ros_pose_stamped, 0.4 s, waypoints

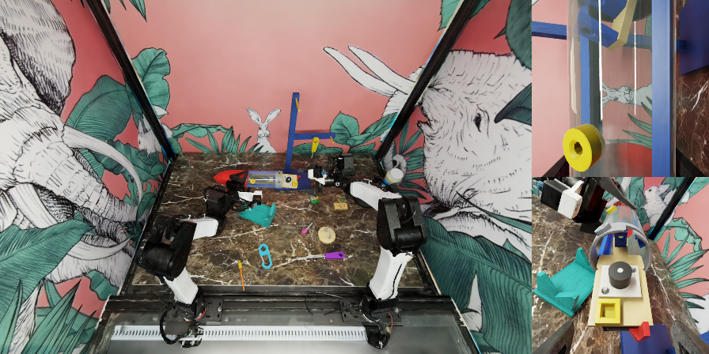R 434 -88 183, 14 96 -24, 92 -4 38, 80. L 441 134 182, 86 -50 -8, -13 -7 -99, 71. Camera -106 52 886, 62 0 -78, 0 -100 0
right_pose: {position: {x: 0.4340, y: -0.0885, z: 0.1825}, orientation: {x: -0.479, y: -0.624, z: -0.539, w: 0.301}}
right_gripper: {position: 0.0801}
left_pose: {position: {x: 0.4411, y: 0.1338, z: 0.1824}, orientation: {x: -0.405, y: 0.614, z: -0.608, w: 0.299}}
left_gripper: {position: 0.0707}

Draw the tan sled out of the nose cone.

right_pose: {position: {x: 0.4345, y: -0.0716, z: 0.1728}, orientation: {x: -0.488, y: -0.620, z: -0.536, w: 0.300}}
right_gripper: {position: 0.0804}
left_pose: {position: {x: 0.4411, y: 0.1338, z: 0.1825}, orientation: {x: -0.405, y: 0.614, z: -0.608, w: 0.300}}
left_gripper: {position: 0.0302}
